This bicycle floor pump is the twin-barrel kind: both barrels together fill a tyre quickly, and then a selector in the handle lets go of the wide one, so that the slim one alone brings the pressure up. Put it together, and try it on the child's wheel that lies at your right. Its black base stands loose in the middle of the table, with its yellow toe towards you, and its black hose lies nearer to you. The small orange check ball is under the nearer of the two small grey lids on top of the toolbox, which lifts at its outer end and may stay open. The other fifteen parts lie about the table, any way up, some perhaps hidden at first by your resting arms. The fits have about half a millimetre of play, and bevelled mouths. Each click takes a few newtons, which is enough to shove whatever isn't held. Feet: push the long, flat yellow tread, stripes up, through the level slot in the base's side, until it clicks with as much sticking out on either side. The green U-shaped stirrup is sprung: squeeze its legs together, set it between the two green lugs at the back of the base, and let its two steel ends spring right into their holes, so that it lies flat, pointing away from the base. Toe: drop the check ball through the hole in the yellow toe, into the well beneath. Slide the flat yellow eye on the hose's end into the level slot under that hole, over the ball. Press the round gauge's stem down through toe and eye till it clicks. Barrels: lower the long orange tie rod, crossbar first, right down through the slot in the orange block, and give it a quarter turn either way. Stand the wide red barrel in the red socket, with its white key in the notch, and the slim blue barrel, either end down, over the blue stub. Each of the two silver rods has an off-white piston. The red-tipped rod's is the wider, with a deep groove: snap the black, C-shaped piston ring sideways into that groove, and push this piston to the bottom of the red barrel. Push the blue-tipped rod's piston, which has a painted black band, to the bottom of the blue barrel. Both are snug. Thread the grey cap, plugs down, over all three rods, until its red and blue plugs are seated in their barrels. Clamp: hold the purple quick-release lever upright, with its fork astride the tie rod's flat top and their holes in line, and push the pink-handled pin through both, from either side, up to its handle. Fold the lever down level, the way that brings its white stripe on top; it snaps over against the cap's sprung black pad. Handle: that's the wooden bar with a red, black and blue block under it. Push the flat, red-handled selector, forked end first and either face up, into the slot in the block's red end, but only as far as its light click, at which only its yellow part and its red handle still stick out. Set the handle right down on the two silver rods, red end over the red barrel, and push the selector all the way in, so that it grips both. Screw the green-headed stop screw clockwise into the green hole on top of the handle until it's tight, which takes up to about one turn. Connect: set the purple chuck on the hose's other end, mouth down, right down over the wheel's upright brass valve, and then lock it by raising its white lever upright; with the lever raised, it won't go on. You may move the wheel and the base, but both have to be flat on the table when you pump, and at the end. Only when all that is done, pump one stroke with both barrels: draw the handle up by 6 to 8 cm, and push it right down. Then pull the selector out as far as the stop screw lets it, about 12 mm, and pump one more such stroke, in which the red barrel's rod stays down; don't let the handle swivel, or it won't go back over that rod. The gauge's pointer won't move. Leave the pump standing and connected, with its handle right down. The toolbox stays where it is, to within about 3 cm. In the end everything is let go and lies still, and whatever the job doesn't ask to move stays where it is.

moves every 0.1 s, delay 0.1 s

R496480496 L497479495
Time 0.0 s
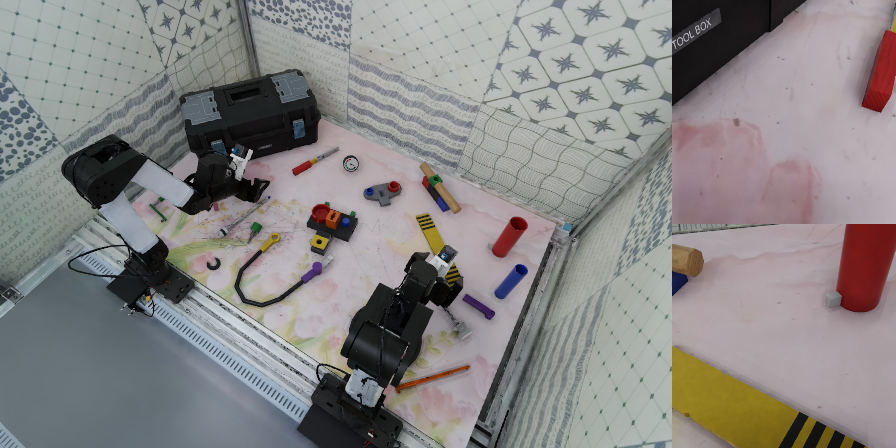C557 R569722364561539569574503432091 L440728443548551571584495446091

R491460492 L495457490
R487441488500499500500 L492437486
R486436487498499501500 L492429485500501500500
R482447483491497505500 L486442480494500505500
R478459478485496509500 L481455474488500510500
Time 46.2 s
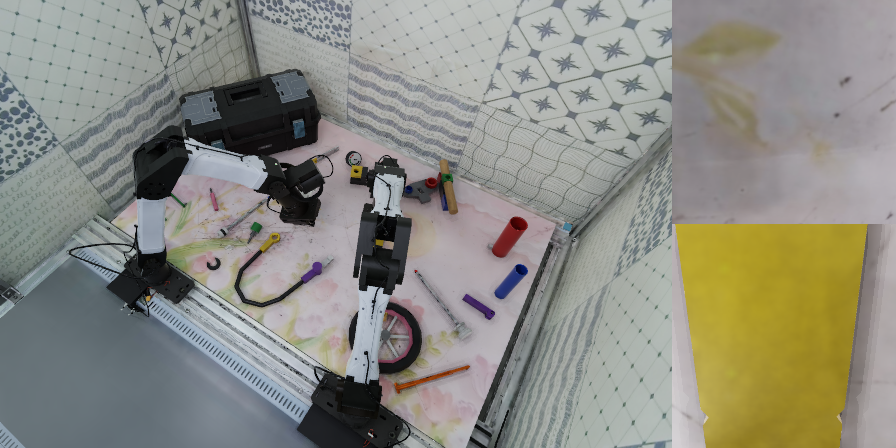C557 R530740398499600501597501475039 L483736405532594508593470477000

R502501499499508499490
R502501499499508499490
R502501499499508499490
R502501499499508499490
R502501499499508499490
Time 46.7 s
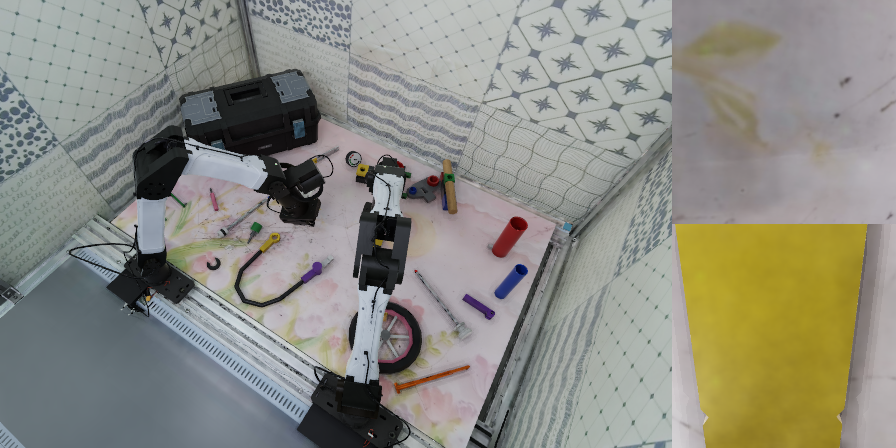C557 R530740398499600501594501466039 L483736405532594508593470477000

R502501498499508499490
R501501498499507499490
R501501498499507499490
R501501498499507499490
R501501499499507499490
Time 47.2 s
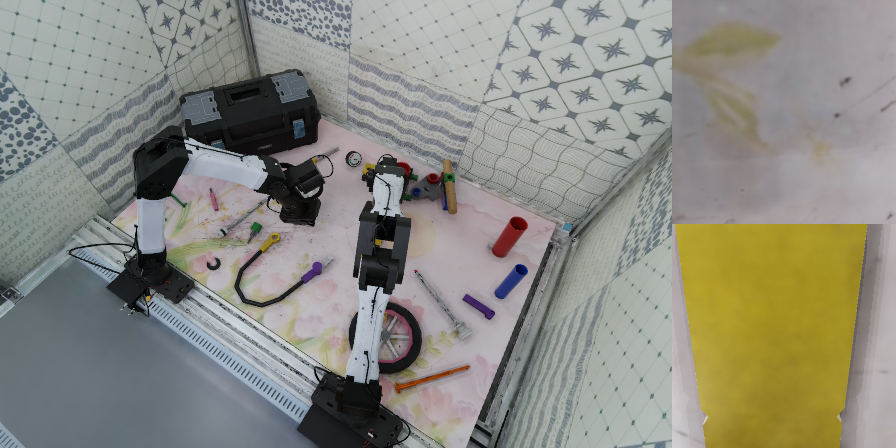C557 R530740398499600501591501458039 L483736405532594508593470477000

R500501499499507499490
R500501499499507499490
R501501498499507499490
R501501498499508499490
R501501498499508499490
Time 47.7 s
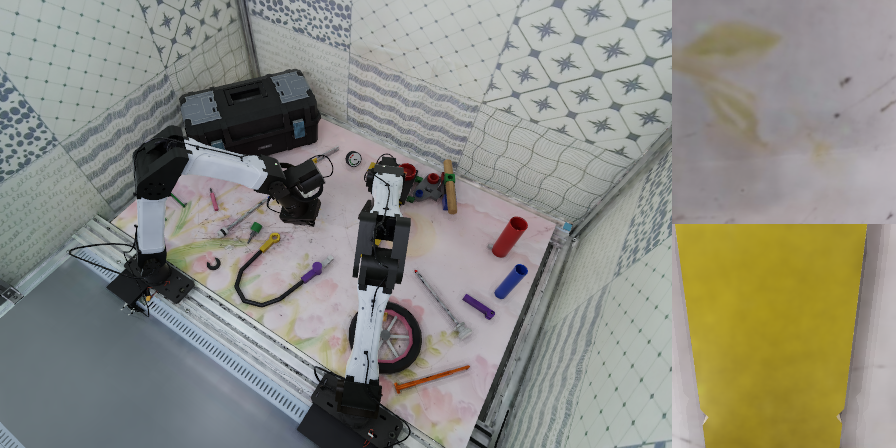C557 R530740399499600501587502451039 L483736405532594508593470477000

R502501498499509499490
R502501498499509499490
R503501498499510499490
R503501497499510499490
R503501497499510499490
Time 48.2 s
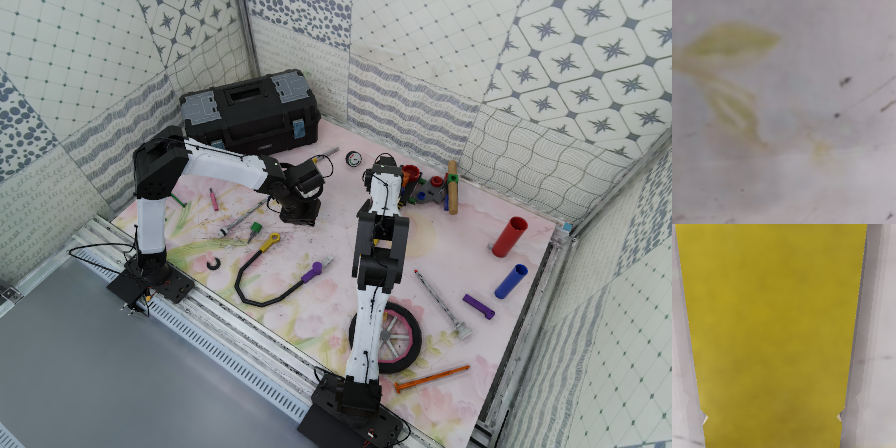C557 R529740399499600502583502444039 L483736405532594508593470477000

R503501497498510498490
R503501497498509498490
R503501497498509498490
R503501496498509499490
R504501495498510499490
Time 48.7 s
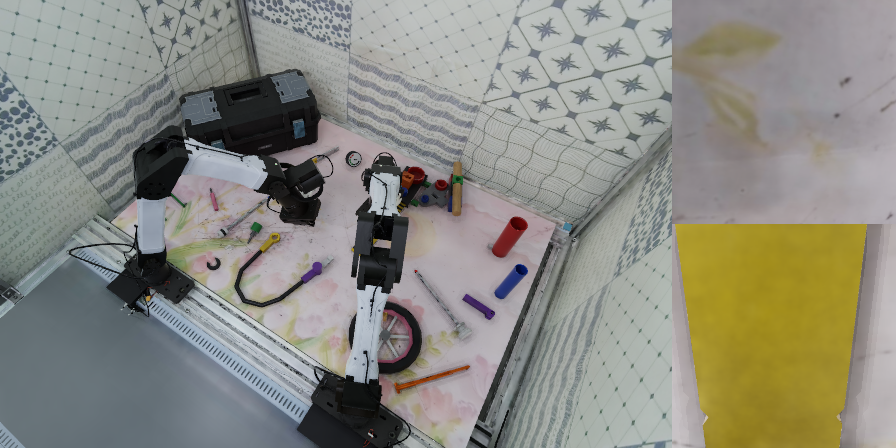C557 R528740400499600502578503438039 L483736405532594508593470477000

R504501495498510498490
R504501496498510498490
R504501495498510498490
R504501495498510499490
R503501496498509499490
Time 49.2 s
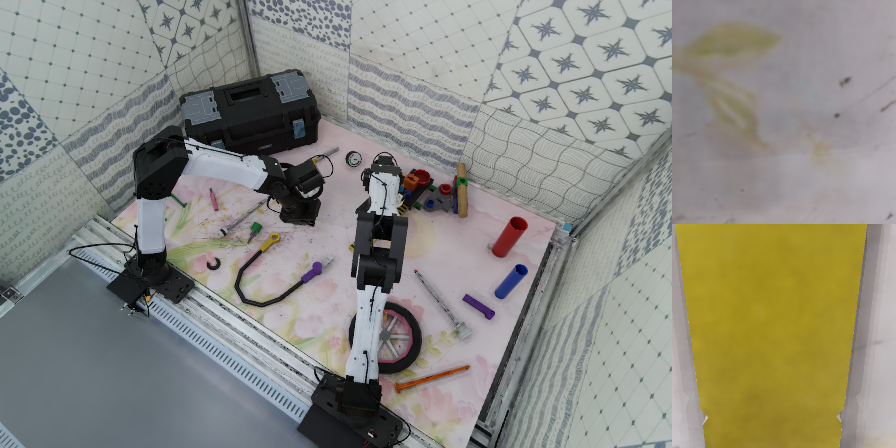C557 R528740400499600503572503431039 L483736405532594508593470477000

R503501496498509499490
R503501496497510499490
R503501495497510498490
R503501495497510498490
R503502493497509498490
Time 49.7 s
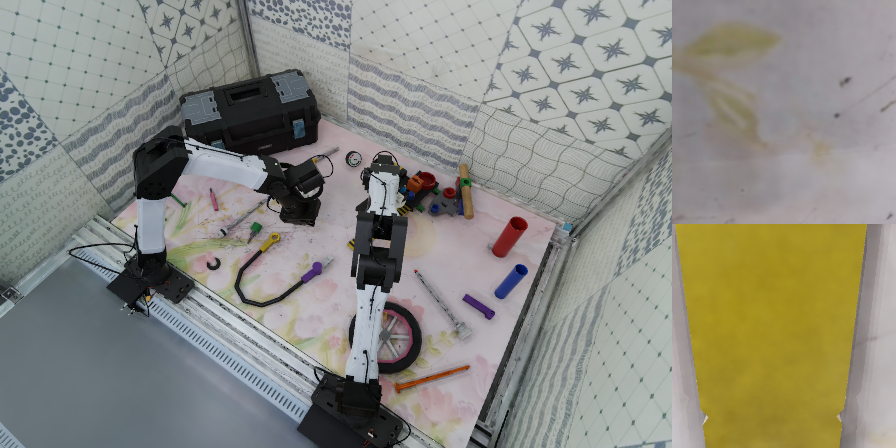C557 R528740401498600503566503425039 L483736405532594508593470477000

R504502493497507498490
R504501493497505498490
R504502493497504498490
R504502493497503498490
R504501493497503498490
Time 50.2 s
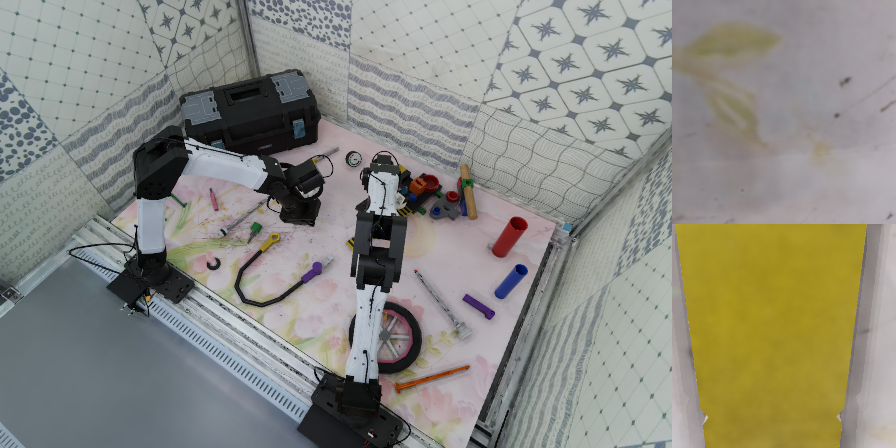C557 R527740401499600503562503422039 L483736405532594508593470477000

R504501493497502498490
R504501493497502498490
R504501493497502498490
R504501493497502498490
R504501493497502498490
R504501493497502498490
R504501493497502498490
R504501493497501498490
R504501494
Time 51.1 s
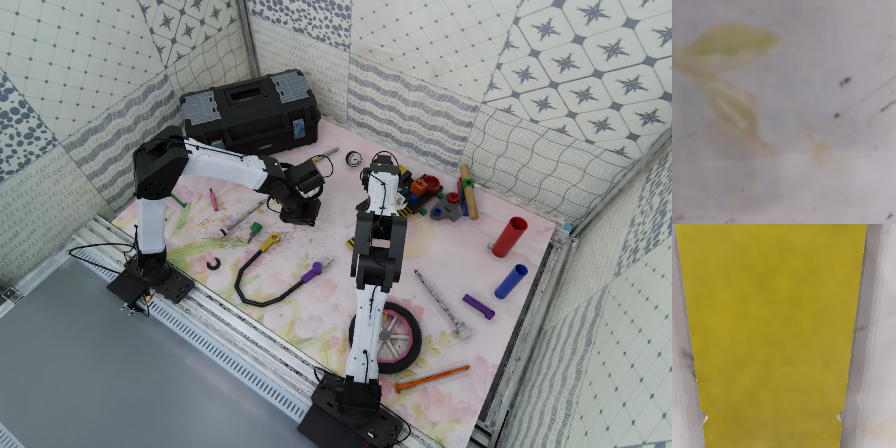C557 R528740400499600502561502421039 L483736405532594508593470477000

R503501496
R503501497
R503501498
R503501498
R503501498
R503501498
R503501498
R503501498
R503501498
R502501498
R502501498
R502501498499502499490
R502501498499504500490
R502501498499506500490
R501501499499507500490
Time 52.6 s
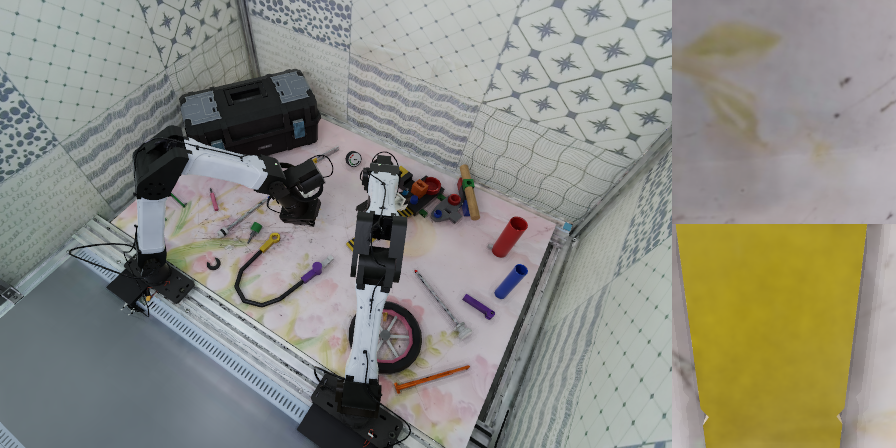C557 R528740400500600501560501420039 L483736405532594508593470477000

R501501499499508500490
R501501499499508500490
R500501499499509500490
R500501498499509500490
R499501499499509500490
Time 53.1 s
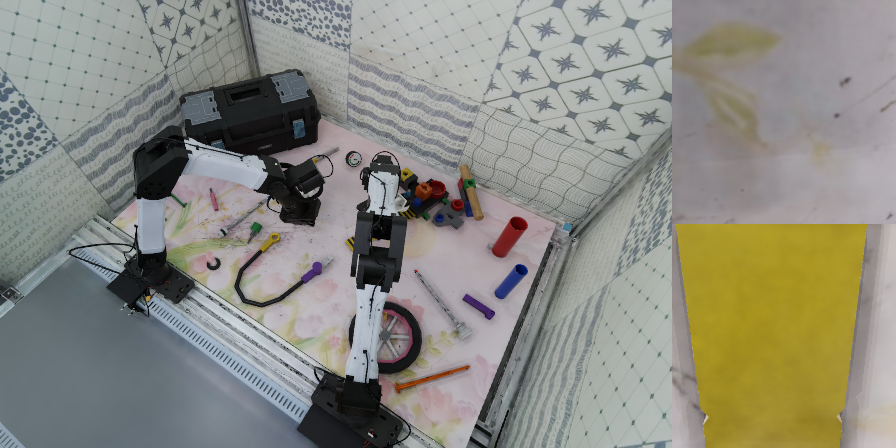C557 R528740400500600501553501415039 L483736405532594508593470477000

R499501499499508500490
R499501499499508500490
R498501499499508500490
R498501498499507500490
R498501499499507500490
